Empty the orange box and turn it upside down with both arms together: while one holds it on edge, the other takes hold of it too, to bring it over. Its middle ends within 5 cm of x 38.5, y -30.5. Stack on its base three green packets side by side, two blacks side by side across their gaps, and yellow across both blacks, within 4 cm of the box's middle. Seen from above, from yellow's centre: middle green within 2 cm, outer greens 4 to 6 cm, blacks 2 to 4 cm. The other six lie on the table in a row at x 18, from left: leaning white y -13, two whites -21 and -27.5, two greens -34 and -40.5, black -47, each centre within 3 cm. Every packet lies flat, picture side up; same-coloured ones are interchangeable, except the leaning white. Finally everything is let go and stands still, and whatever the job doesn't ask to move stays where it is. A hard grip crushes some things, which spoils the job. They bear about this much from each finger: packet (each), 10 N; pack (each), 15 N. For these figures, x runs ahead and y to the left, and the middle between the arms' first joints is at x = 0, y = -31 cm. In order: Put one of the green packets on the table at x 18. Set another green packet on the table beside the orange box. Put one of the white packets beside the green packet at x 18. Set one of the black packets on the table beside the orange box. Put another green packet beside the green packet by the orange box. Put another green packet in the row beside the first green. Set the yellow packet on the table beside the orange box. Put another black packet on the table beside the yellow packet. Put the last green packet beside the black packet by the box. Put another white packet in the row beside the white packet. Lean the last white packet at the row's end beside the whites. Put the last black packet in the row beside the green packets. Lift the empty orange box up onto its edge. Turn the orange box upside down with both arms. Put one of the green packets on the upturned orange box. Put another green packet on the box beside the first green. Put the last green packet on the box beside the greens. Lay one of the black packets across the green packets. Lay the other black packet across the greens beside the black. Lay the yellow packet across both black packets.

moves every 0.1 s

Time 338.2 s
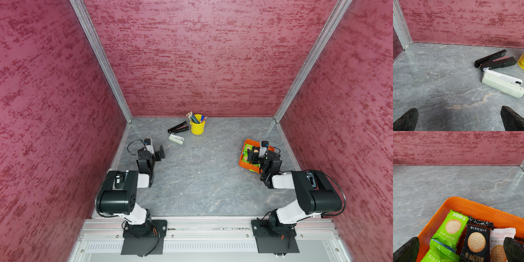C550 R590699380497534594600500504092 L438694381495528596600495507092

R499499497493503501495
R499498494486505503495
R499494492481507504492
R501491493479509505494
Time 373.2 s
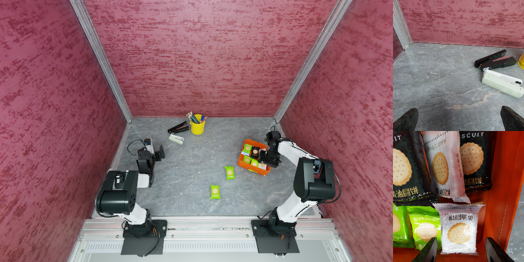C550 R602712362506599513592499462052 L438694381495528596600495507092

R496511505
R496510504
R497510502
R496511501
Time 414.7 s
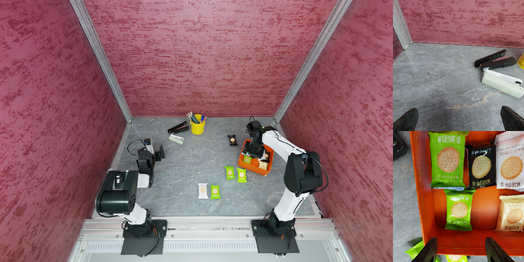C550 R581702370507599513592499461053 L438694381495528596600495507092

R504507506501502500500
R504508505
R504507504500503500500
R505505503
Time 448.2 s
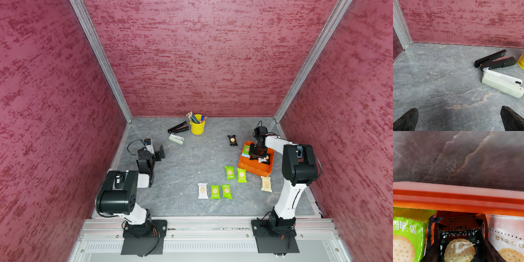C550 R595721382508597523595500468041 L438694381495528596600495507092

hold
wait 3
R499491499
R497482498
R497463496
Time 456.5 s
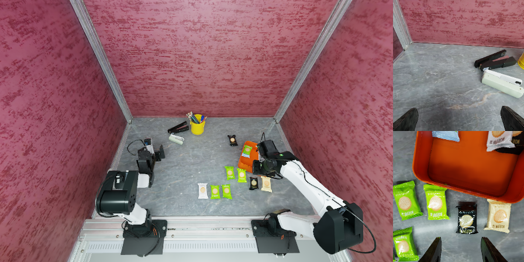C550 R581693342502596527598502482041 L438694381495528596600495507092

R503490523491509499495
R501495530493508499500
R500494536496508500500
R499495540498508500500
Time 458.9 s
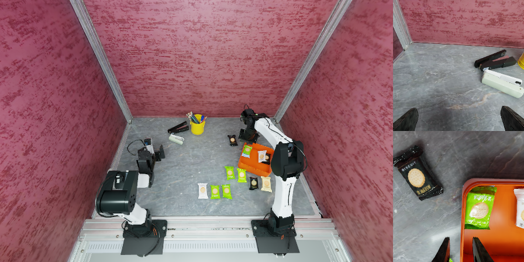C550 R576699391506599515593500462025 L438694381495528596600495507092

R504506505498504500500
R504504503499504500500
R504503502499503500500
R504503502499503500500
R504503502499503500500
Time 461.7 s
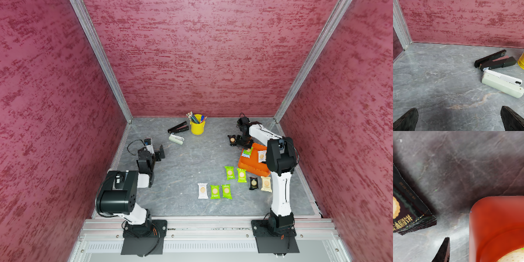C550 R576719394506599514591500458026 L438694381495528596600495507092

R502505495499499499510
R506504494499499499505
R508502495
R509501493
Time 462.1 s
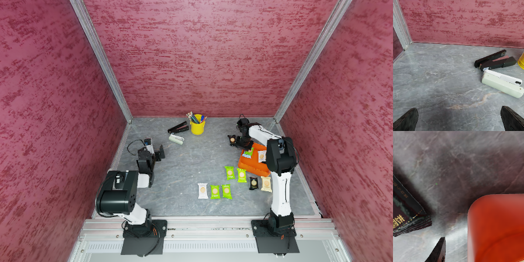C550 R576721393507599513591499458034 L438694381495528596600495507092

R511499493
R509496496
R508496496
R503484497
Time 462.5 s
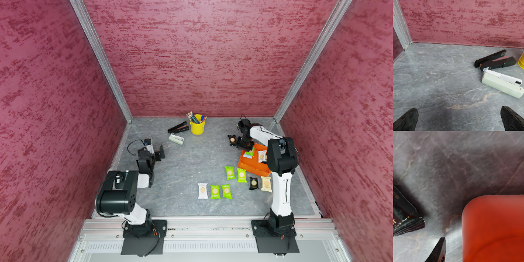C550 R577721393507599513590500457034 L438694381495528596600495507092

R498471497
R498451497
R498432500502498500500
R500420500503498500500
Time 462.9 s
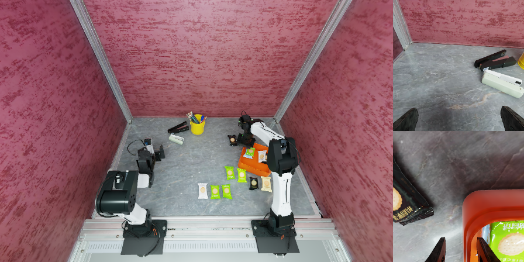C550 R577712394507599512590499457034 L438694381495528596600495507092

R501416495502498500500
R514440484502499498507
R526466474501501497507
R531487470500501497500
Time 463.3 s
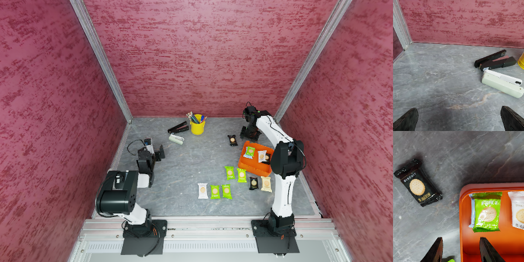C550 R580696391507599514590500456040 L438694381495528596600495507092

R529498478502502497512
R522501489506501497512
R512496497507499497506
R507496503508498498500
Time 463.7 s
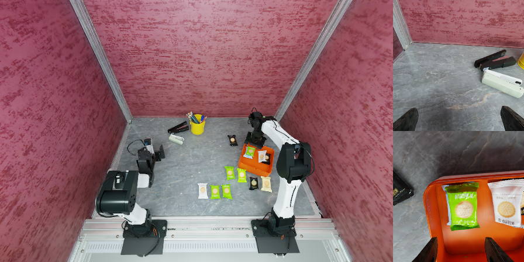C550 R586701385509599512589498454052 L438694381495528596600495507092

R504496507509498498500
R504499503508499498500
R504498503507499498500
R503495504507499498500
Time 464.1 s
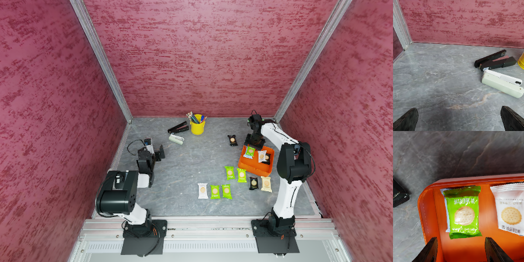C550 R587705385509599514589498454052 L438694381495528596600495507092

R503493505508500498500
R503494503507500498500
R502494502507500498500
R502492503507500498500
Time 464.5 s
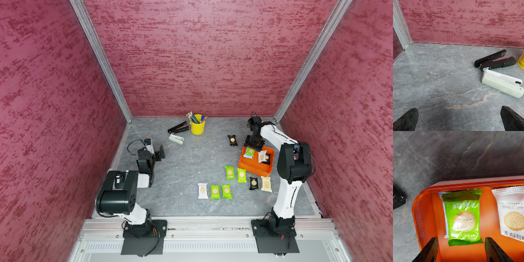C550 R587708385510598515589498454052 L438694381495528596600495507092

R501489503506500498500
R502486504506500498500
R502485503506500499500
R502486502505500499500
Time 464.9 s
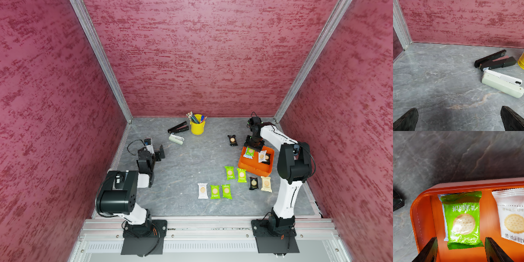C550 R587708386511598516588498453052 L438694381495528596600495507092

R501486502505500499500
R501488501504500499500
R501493501
hold
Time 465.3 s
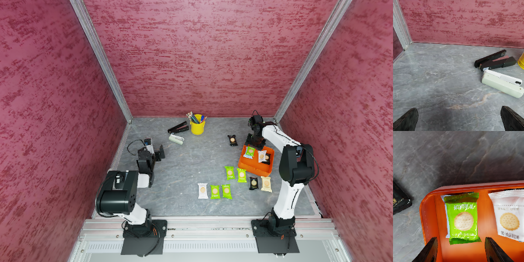C550 R588704387512597521588500453052 L438694381495528596600495507092

R500502499
R500502499
R500502499
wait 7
R503506499500497500500
R506511498500495500500
R505517501500495500500
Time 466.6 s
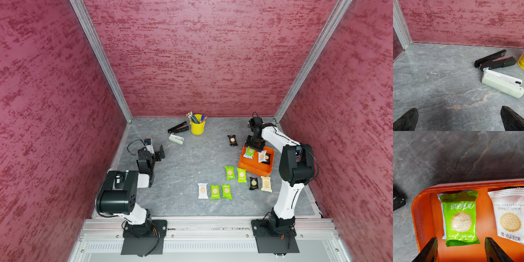C550 R588706385512597520589499454052 L438694381495528596600495507092

R504516507501495500500
R502513511502496501500
R500516509501497501500
R500520504
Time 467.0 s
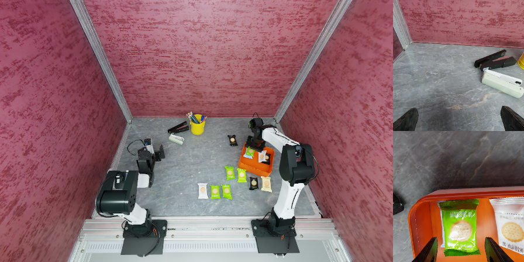C550 R589708387512597523590499456052 L438694381495528596600495507092

R500522501498498501500
R500521501498498501500
R500516502
R500516502
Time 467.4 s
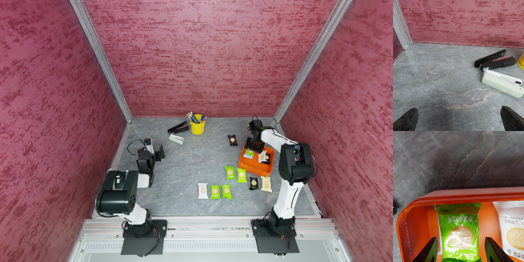C550 R589712387512597523590499456052 L438694381495528596600495507092

R500516502
R500518501498498501500
R500516500498498501500
R500513500498498501500
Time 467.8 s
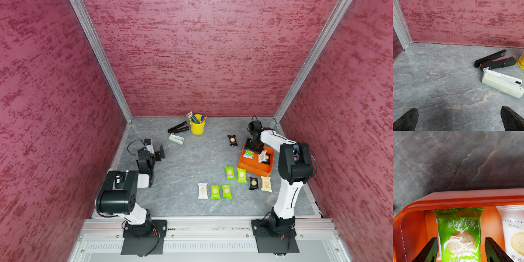C550 R589714387512597523590499456052 L438694381495528596600495507092

R500511501498498501500
R499510501498498501500
R500510500498498501500
R500509500498498501500
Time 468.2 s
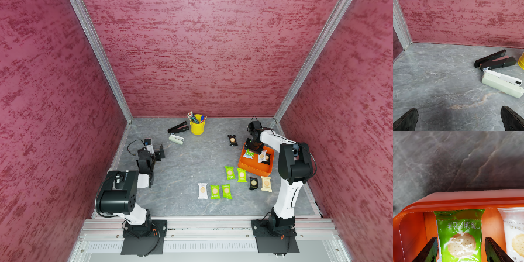C550 R589715387512597523590500456052 L438694381495528596600495507092

R500508500498498501500
R499505500
R499502500
hold
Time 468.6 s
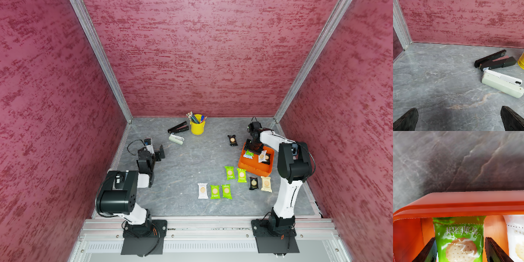C550 R589717387511597521591499458052 L438694381495528596600495507092

R499499501500500500486
R500499500500500500486
R500499500500500500492
hold
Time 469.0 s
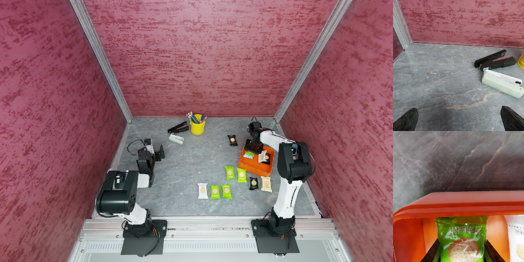C550 R589717387510597521591500458040 L438694381495528596600495507092

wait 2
R498492499
R496484498
R495467495
R494451494
R491440486
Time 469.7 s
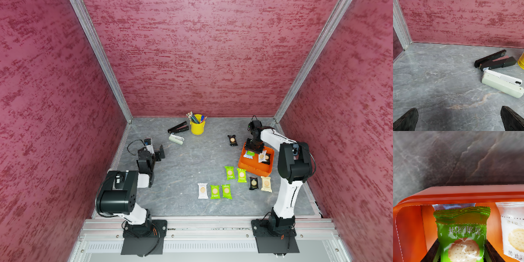C550 R589712385510598518591498458040 L438694381495528596600495507092

R487434477504500500500
R482438466
R482444461
R489463470
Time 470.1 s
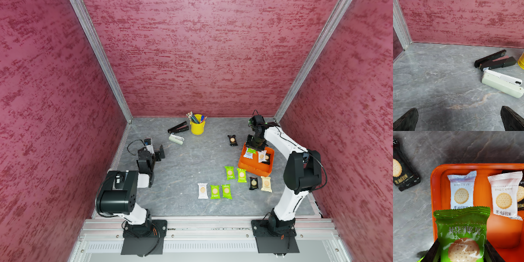C550 R583695378509597523592501460040 L438694381495528596600495507092

R497480479499503499500
R502492488498503498500
R502495492499503498500
R502494495501503498500
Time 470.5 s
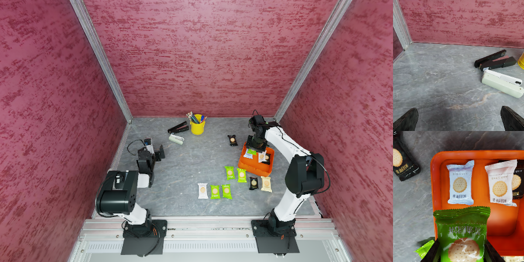C550 R583693375509598520591500459040 L438694381495528596600495507092

R503493497501502499500
R502493498
R501494498
R500493500
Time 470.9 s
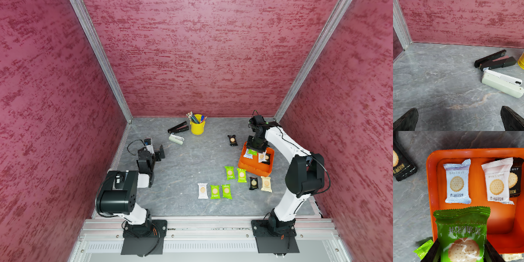C550 R583693374510598519591499458040 L438694381495528596600495507092

R500494500
R500497501
hold
hold
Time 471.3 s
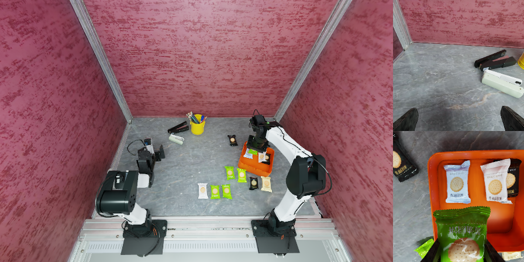C550 R583691374510597521591499458040 L438694381495528596600495507092

hold
R488500511501494500500
R478500522501489500500
R472501528500486500500
R468507532499483500500
R468512529496482499500
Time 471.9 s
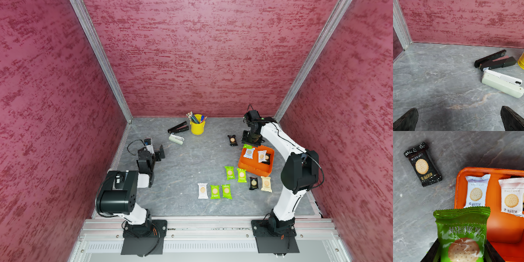C550 R575689383508596526595501469040 L438694381495528596600495507092

R470512525496482500500
R468514526496481500500
R468516526496480500500
R470518523496481500500
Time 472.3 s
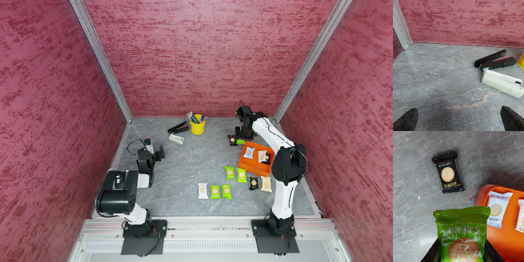C550 R566690392504596527599500485040 L438694381495528596600495507092

R470525523495480500500
R470530521495479500500
R473529520496481500500
R473534519496481500500
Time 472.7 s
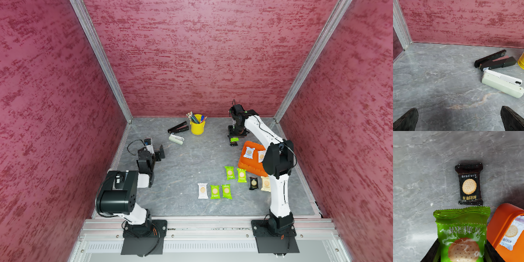C550 R558695399501596526600499502040 L438694381495528596600495507092

R472537520496480501500
R473536521497481501500
R476542517497482501500
R479543513497484501500
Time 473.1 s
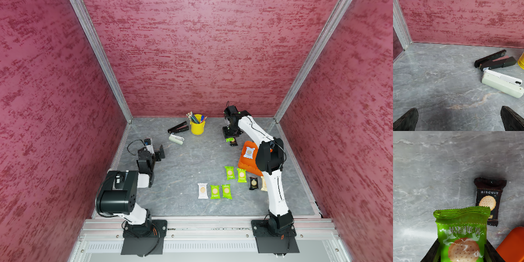C550 R553703405498597524599498517040 L438694381495528596600495507092

R482539511498487501500
R485536510499491502500
R488532508500493502500
R491530506500495503500
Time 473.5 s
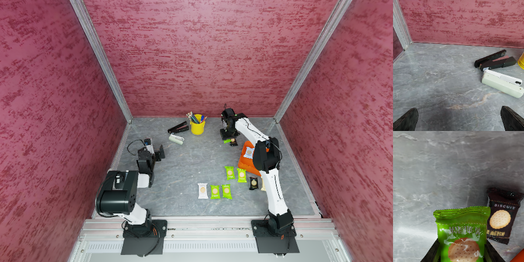C550 R550709407496597525597498523040 L438694381495528596600495507092

R493532503498496502500
R494532500497497502500
R494530500497497501500
R495530499497497501500
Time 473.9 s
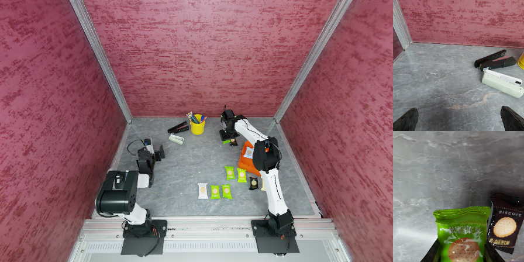C550 R550712408495596526597498524040 L438694381495528596600495507092

R495531498497497501500
R495532497496497501500
R495531497496497501500
R495527498497497501500
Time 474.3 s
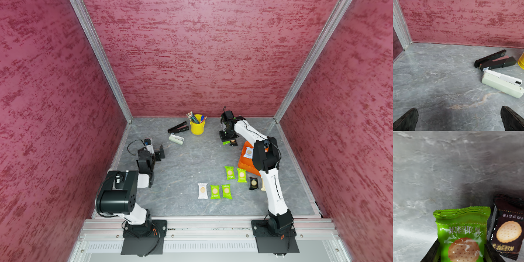C550 R550714408495597526597498524040 L438694381495528596600495507092

R495525497497497501500
R495525496496497501507
R495522497496497501507
R495521497497497501505
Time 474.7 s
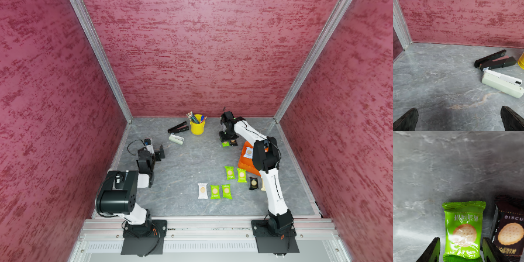C550 R550715408495596526597498524046 L438694381495528596600495507092

R495521497496497501500
R496519497497498501500
R497515497497498501500
R498507497
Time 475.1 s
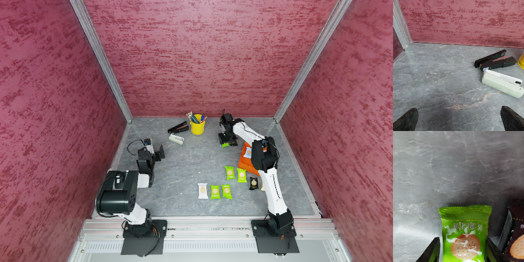C550 R549720408494597523597500526046 L438694381495528596600495507092

R499502499
hold
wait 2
R501485500
R501472500
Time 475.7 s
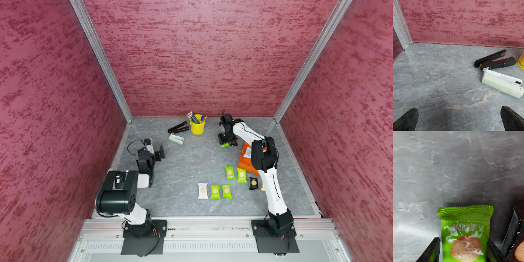C550 R548721407493597522596501527046 L438694381495528596600495507092

R504457499500506499506
R506444499501512500506
R521442490500518499505
R536444480499522499500
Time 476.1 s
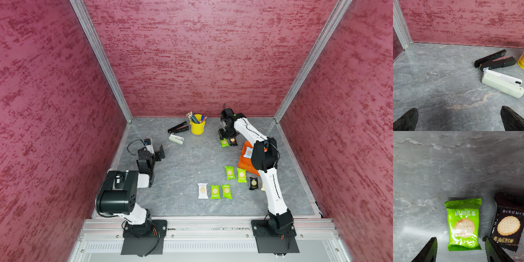C550 R548710408493597523598502522053 L438694381495528596600495507092

R546448474499523498500
R549448475502523499500
R550452478503522499500
R548463478503521499500
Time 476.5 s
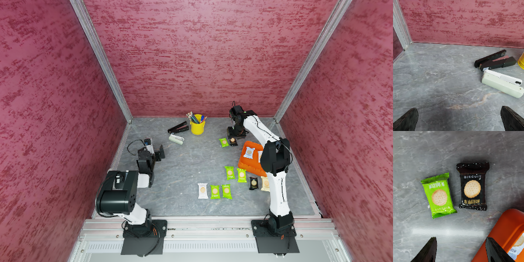C550 R561699400499598521600501501053 L438694381495528596600495507092

R546472477503520498500
R546477476503519498500
R546483480504520499500
R545487483506520499500
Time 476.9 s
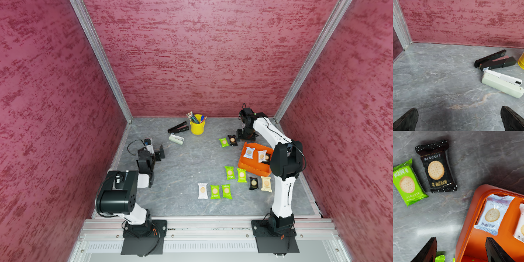C550 R572697392503598518599500487053 L438694381495528596600495507092

R542491485507520499500
R531490491507515498500
R522493498507513498500
R517495501508512498500
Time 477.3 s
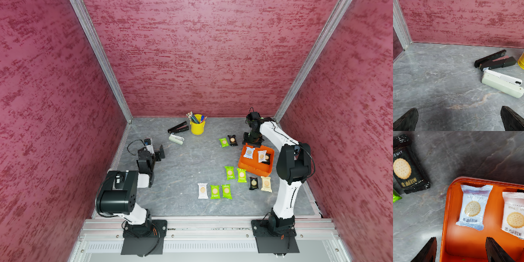C550 R582701386506598517596499472053 L438694381495528596600495507092

R517499499507511498500
R518497499506511498500
R516492502507510498500
R514489504507509498500
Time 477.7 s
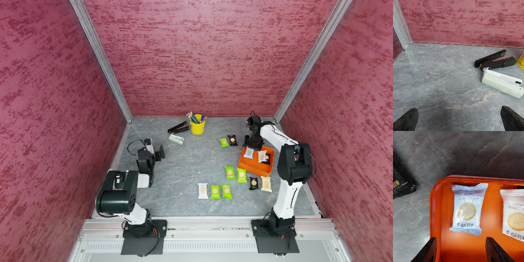C550 R584706385507598516594499466053 L438694381495528596600495507092

R513489502507508498500
R514489501506508498500
R514490500506508498500
R514489501506508498500
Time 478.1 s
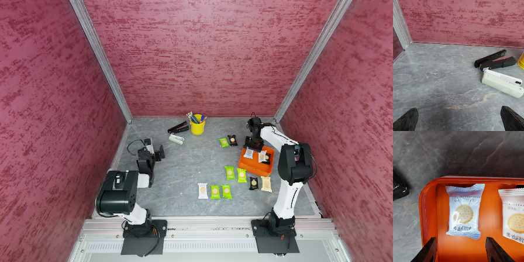C550 R586708384508598517593499462053 L438694381495528596600495507092

R512487502506506498500
R511484503506505498500
R510483503506505498500
R509483502505505498500
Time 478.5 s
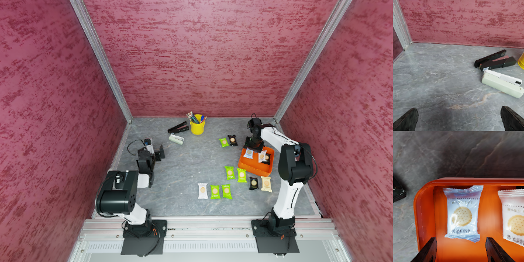C550 R586709384508598518592499461053 L438694381495528596600495507092

R509483501505504498500
R509483501504504498500
R508485501504504498500
R506491500502503499500
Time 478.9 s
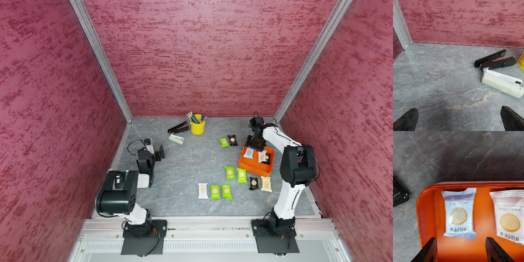C550 R588705385510597521591500459053 L438694381495528596600495507092

R503497499
hold
hold
hold
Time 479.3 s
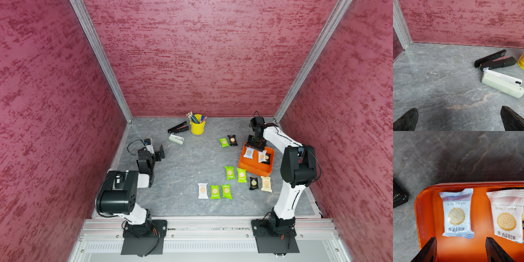C550 R589705385511597521590500457053 L438694381495528596600495507092

hold
hold
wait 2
R499511504500498500500
R498522507
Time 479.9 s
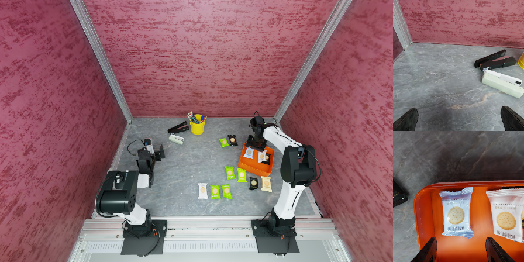C550 R589705385511597522590500457053 L438694381495528596600495507092

R498522507
R498530506499497500500
R498534504498497500500
R498534504498497500500
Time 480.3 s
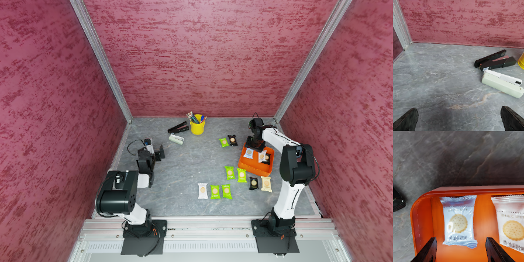C550 R589709386511597523591500457053 L438694381495528596600495507092

R498532503498497500500
R498527503499497500500
R499525502
R499524501
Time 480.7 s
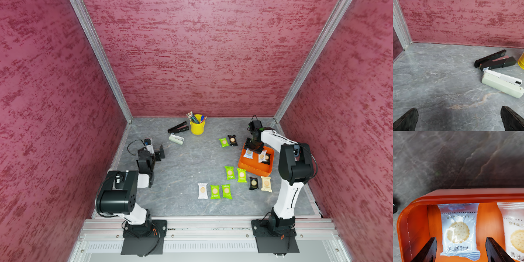C550 R589714387510597523591500458053 L438694381495528596600495507092

R499522501498498500500
R500522500498498500500
R500522499498498500500
R501523497497498500500
